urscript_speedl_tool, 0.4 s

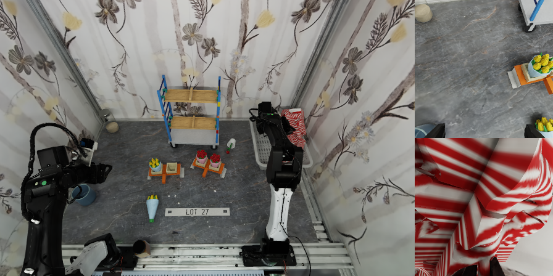R 408 705 624, 90 40 16, 41 -91 0, 9. L -407 640 382, 13 71 69, 99 -1 -17, 70. Camera 891, 0 77 63, 100 0 0

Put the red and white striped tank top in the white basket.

speedl(in_tool([-0.001, -0.004, 0.001, 0.00, 0.00, -0.01]), a=5) # right
rq_move(255) # right
speedl(in_tool([0.000, 0.000, 0.000, 0.00, 0.00, 0.00]), a=5) # left
rq_move(66) # left
